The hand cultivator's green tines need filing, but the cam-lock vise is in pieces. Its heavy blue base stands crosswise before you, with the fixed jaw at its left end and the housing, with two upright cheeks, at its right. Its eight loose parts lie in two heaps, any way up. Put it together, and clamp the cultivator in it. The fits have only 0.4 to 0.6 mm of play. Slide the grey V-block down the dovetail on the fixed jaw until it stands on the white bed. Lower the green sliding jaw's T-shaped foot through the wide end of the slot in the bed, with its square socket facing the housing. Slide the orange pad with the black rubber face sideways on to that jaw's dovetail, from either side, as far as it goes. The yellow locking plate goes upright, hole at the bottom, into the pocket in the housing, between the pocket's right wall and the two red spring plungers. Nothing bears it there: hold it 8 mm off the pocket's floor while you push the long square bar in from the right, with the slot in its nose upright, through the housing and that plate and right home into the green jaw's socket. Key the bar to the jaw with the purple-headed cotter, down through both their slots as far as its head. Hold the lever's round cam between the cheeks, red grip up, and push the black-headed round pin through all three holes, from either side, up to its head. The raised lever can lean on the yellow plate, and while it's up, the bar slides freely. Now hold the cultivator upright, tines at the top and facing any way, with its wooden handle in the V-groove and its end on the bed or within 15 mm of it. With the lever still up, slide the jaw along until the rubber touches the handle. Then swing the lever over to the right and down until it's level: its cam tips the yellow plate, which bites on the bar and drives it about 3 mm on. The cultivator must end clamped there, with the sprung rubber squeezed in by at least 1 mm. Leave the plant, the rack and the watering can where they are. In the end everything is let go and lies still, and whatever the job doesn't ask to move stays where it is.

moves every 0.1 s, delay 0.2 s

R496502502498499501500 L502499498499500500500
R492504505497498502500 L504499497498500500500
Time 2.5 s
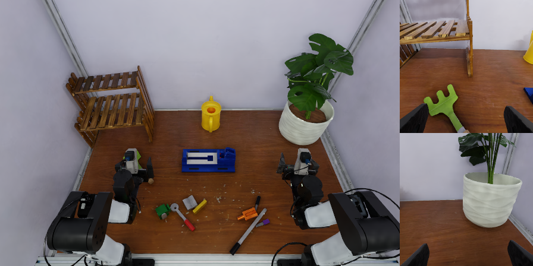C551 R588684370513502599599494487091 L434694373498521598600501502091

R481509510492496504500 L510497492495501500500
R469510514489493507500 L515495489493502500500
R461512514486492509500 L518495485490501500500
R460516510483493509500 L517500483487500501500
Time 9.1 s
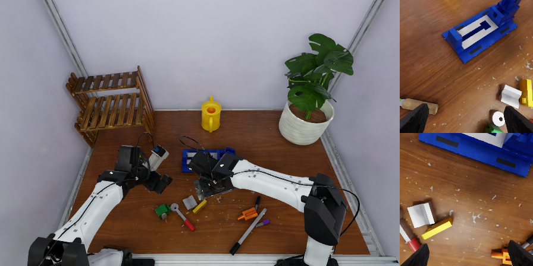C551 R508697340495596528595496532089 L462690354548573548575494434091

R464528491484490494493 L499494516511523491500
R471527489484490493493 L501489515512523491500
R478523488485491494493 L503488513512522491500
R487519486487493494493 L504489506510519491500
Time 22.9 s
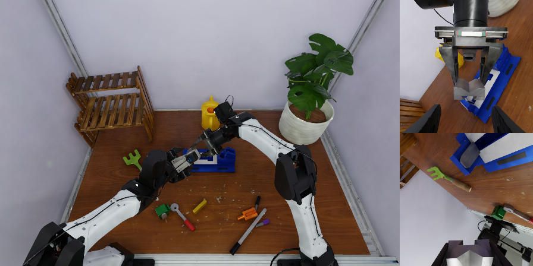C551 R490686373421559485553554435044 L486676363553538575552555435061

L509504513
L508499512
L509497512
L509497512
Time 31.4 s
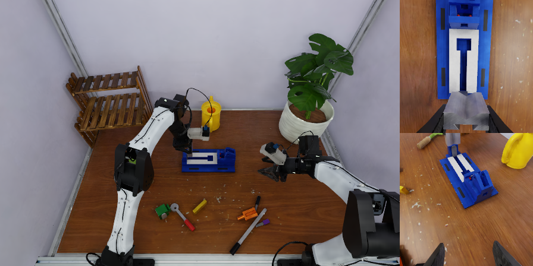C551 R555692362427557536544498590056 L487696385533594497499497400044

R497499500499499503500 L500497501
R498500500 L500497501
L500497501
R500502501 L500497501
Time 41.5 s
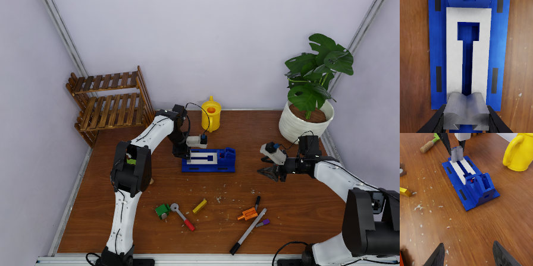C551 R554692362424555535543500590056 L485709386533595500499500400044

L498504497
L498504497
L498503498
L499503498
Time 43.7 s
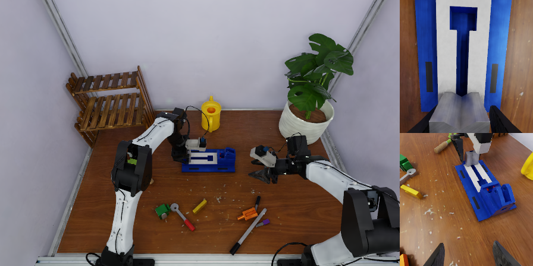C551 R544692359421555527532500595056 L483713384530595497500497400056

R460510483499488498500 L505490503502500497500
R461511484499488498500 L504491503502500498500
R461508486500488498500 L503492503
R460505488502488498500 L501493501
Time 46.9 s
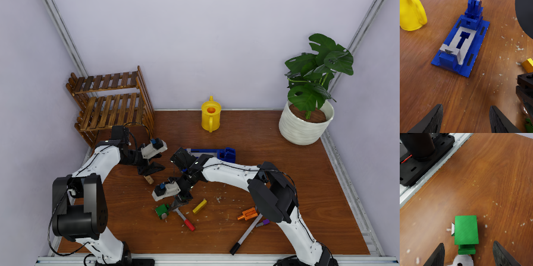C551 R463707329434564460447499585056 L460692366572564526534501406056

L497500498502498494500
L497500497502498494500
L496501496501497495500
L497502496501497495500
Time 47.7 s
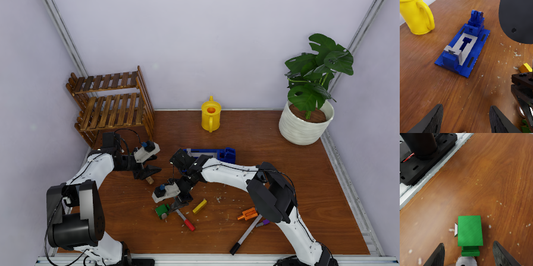C551 R463707328435564459446500584056 L457690364576556532539501408056

L500504499
L499504499
L499502501
hold
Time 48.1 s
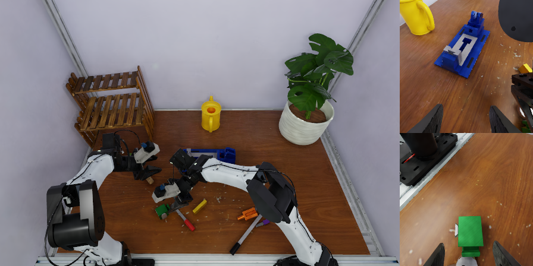C551 R463707328435564459446500584056 L457691364577555532539500408056

hold
hold
hold
hold
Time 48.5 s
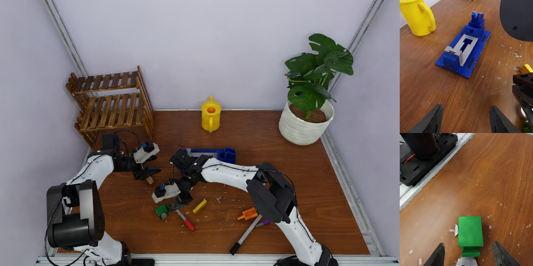C551 R463707328435564459446500584056 L457691364577555533539501408056

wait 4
R498504499
R496508498
R493514496
R491519494500501499500
R491520494
R494516496
R497516498
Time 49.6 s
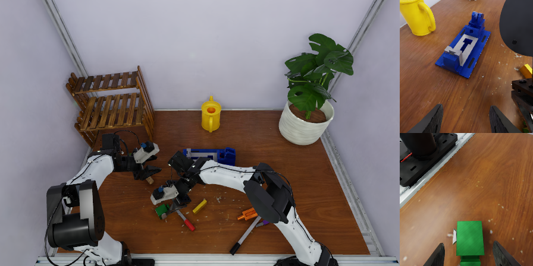C551 R460710326435563458446500584056 L457691364577555533539501408056

R498515500501502498500
R499517499501502498500
R499519498501502497500
R500518498501502497500
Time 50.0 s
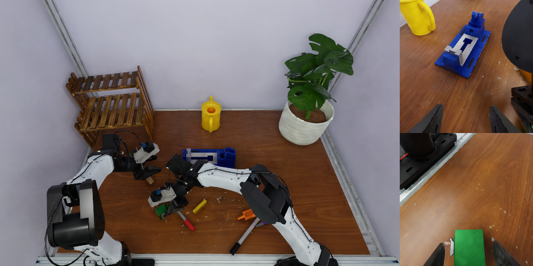C551 R458712325434562458446499584056 L457691364577555533539500408056

R501518499501502496500
R501518499501502496500
R502516500501502496500
R502514500501502497500
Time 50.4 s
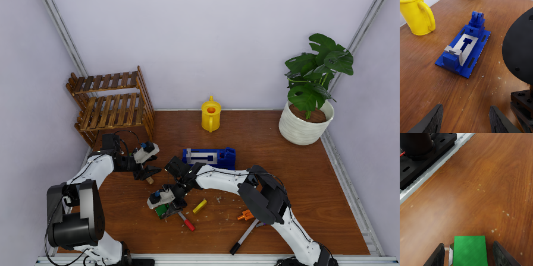C551 R457714325434562458445499584056 L457691364577555533539500408056

R503511501501502497500
R503510502501502497500
R504511501501502497500
R504511501501502497500
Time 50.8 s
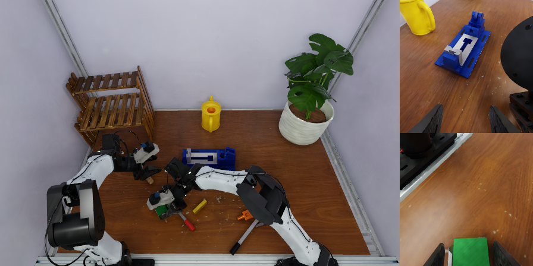C551 R457715324434562458445499584056 L457691364577555533539500408056

R504510501501502497500
R502507501
R501503501
hold
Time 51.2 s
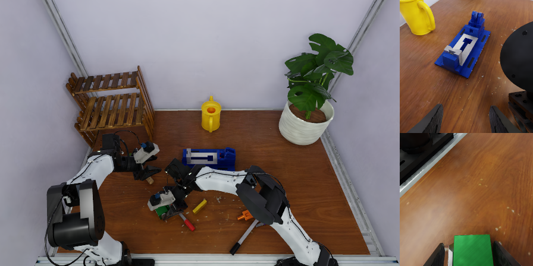C551 R458717325435564459447500585056 L457691364577555533539500408056

hold
hold
hold
hold
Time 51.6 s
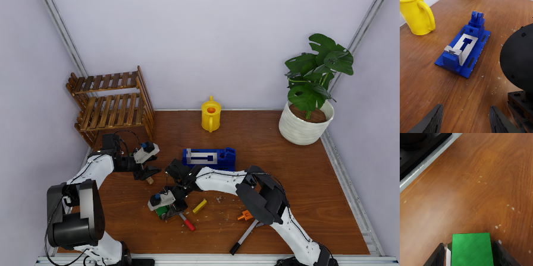C551 R458718325435565460447500585056 L457691364577555533539500408056

R500500499500500500460
R500500499500500500460
R500499499500500500463
R500499500500500500464
R500500499500500500464
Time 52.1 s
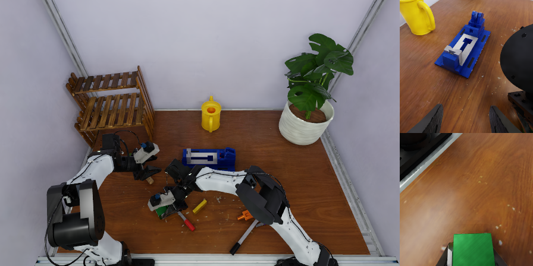C551 R458718325435565460447500585037 L457691364577555533539500408056

R500492500
R500485500
R500477499
R500470499
R499470500
R499471500
R497471502501500503490
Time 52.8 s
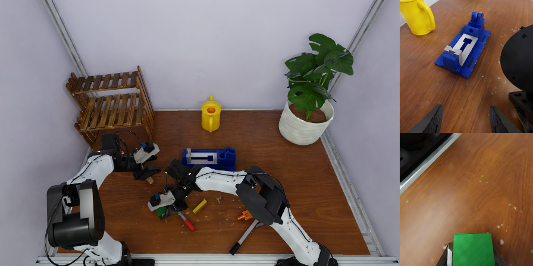C551 R458717324437566459447502585037 L457691364577555533539500408056

R496472502501500504490
R496472502501500504490
R496471502502500504490
R495472503502499505490
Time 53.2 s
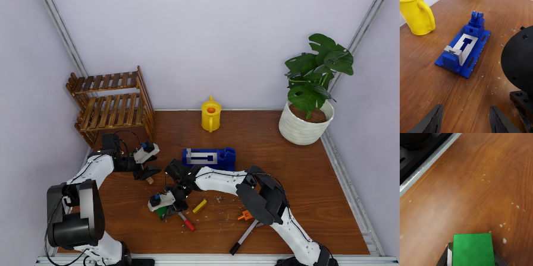C551 R459717324438566459447503585037 L457691364577555533539500408056

R493476504502499505490
R494485503502499504490
R499497500
R502504498
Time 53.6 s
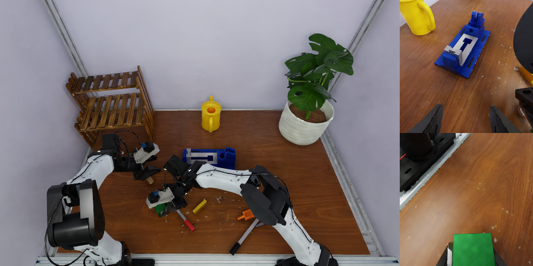C551 R458710325436565460448500585037 L457691364577555533539500408056

R502505498
R502505498
R502505498
R502505498
R501504498
R500502499
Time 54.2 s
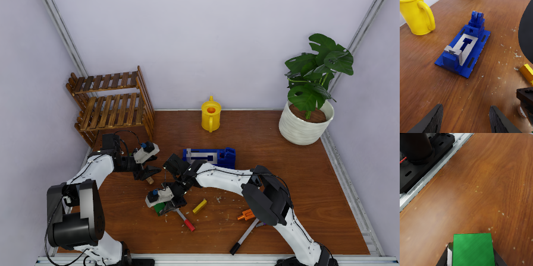C551 R458710325435565460447500585037 L457691364577555533539500408056

hold
hold
hold
hold
R500502500
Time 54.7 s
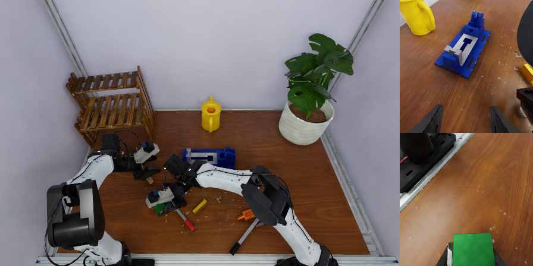C551 R458710324436565460447500585037 L457691364577555533539500408056

R500502500
R500502501
R500502501
R500502500
R501500503500502501490 L503498500498500500505
R503499506501504502490 L505497501496500499505
R506494513502509505490 L511492504491500497500
R507484521504513509490 L515488508488500496500
R507470530508518514490 L522483508483500494500
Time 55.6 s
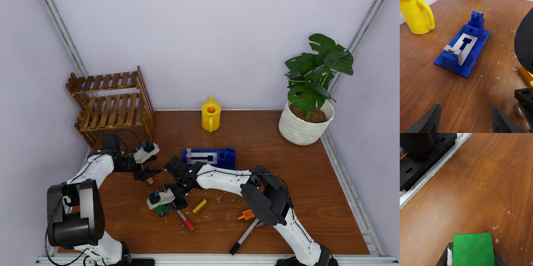C551 R459714323436565459448502585037 L457691364577555531540496408061

R505460540511522517490 L526482506479500492500
R504458545513524519490 L527481505476499491500
R503460547513525519490 L529481504474499490500
R503463547513526519490 L529480502473499490500
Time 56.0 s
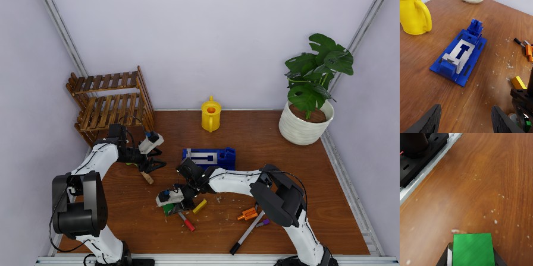C551 R465711327427561470459497591037 L462686369579556524539483410061

R505463547513527518490 L530479501473500489500
R505461548514527519490 L530478501472500489500
R506457550514528520490 L530478501472499489500
R507454551515528521490 L528479499474499490500
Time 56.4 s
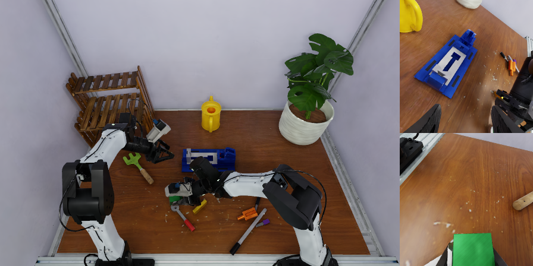C551 R470707335416553490480487597037 L470681373584554511537460416061

R509452551515529521490 L526480498475499490500
R510451551515529521490 L520484497480500492500
R512449551515529522490 L516487497484500493500
R514448551515529522490 L510491495489500495500
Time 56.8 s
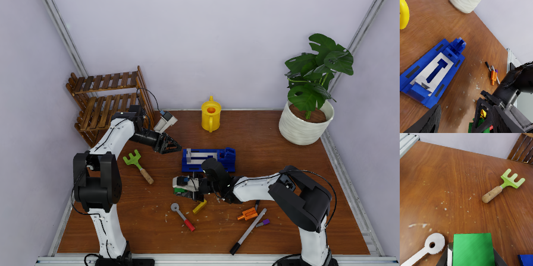C551 R474703344410543512503478598037 L478676375587548501534440428061

R516447550515530522490 L507493495493500496500
R518446550515530523490 L506494495496500497500
R520445549515530523490 L506495497498501498500
R521448547514530522490 L506495497
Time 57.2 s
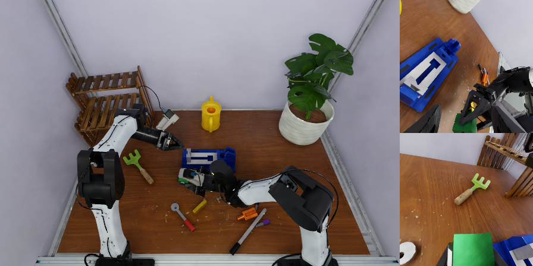C551 R478697355411528537529471591037 L480675375589546497533431435061

R521454543512528521490 L505495497
R520461538510525518490 L504495498
R517472529508519514490 L503496499
R517477526506517512490 L501498500
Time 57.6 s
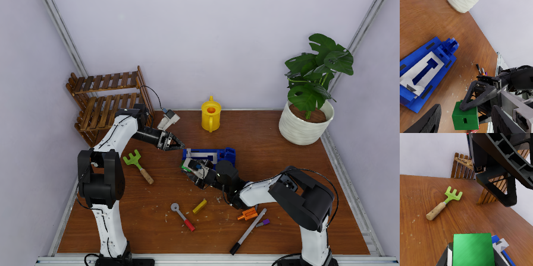C551 R481688362416513553548469582037 L481675374589545496532430436061

R517479524506516512490
R517480524506516511490
R516480523506516511490
R516481522505515511490
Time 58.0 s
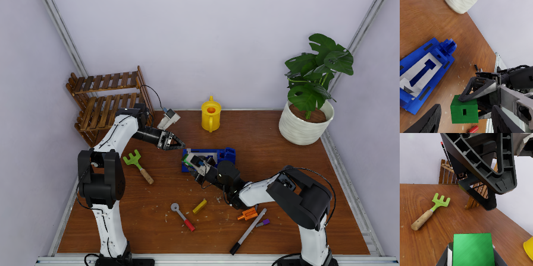C551 R483684367421505562557469576037 L481674374590544495531430436061

R516479521505515511490
R516478521505515511490
R515479519505513510490
R513481517505512510490
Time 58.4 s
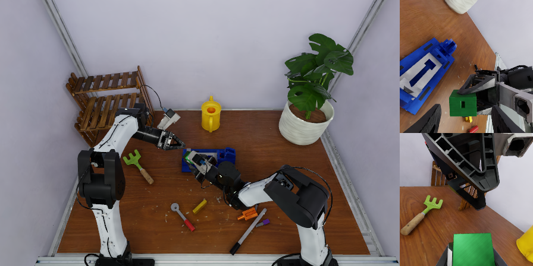C551 R485684369425502566562470572037 L481674374590544495531430436061

R512482515505510509490
R511483514504510508490
R510483513504509508490
R510482513504509508490
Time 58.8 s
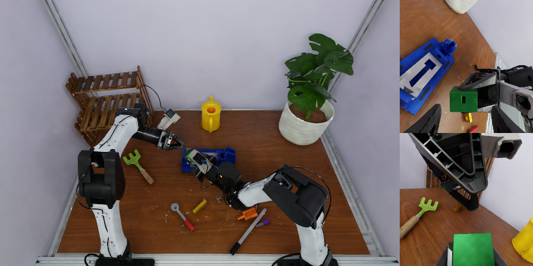C551 R486683370427500568565470570037 L481674374590544495531430436061

R509484512504507507490
R507486510503506506490
R504489506503504504490
R501492503502502502490
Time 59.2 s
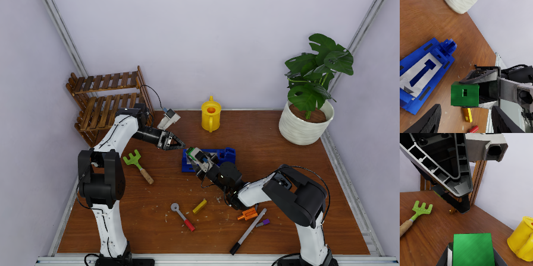C551 R488681373432495573571472565037 L481674374590544495531430436061

R499496500
R498500499
R498502498
R499502499
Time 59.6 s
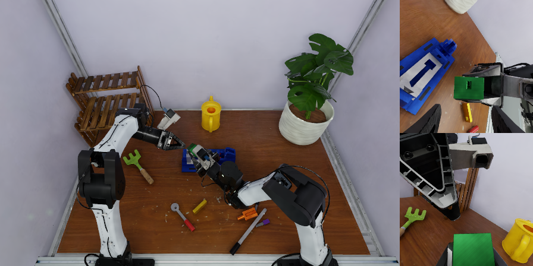C551 R489678374434492575573472562037 L481674374590544495531430436061

R499502499
R499502499
R499502499
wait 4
L504502500
L508504499
L514507498
L517509496500501500500
L517508496
L510502499
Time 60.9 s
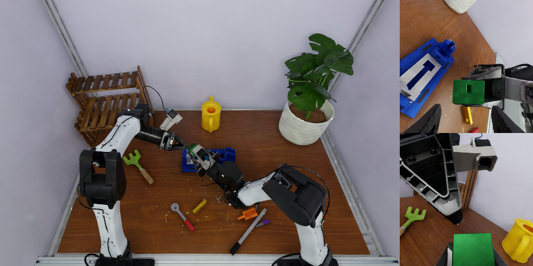C551 R489679374434492575573472562037 L484675374590544494530430436061

L508501499
L506500499
L508500498
L509498497
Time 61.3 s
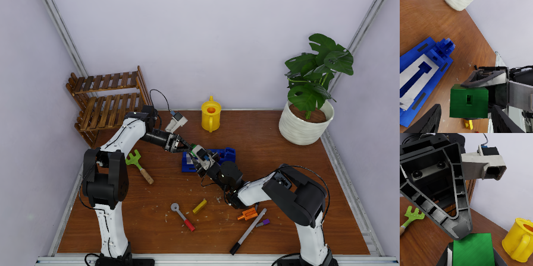C551 R489679374434493575573472562037 L488678373590544493529429436061

L507497498
L506497498
L506496498
L504495498
